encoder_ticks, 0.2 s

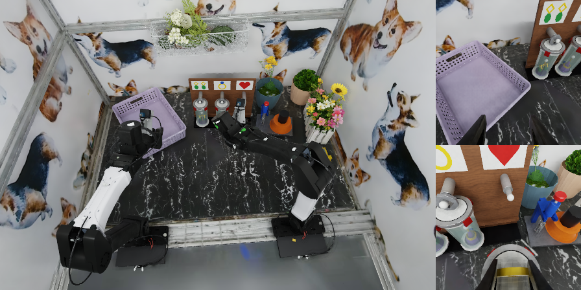R joints 41 97 72 -23 48 39, 400 -113 191, 83 -25 -50, -27 -96 3, 30. L joints -12 61 48 -15 1 1, 348 225 241, 86 -20 -47, -23 -97 0, 46. Camera -197 1 977, 52 -1 -85, -6 -100 -2
2511,3150,2865,1783,2589,2489,30,1909,2743,2589,1880,2059,2058,46

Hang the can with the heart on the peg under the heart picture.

2422,3131,2828,1923,2446,2327,18,1909,2743,2589,1880,2059,2058,47
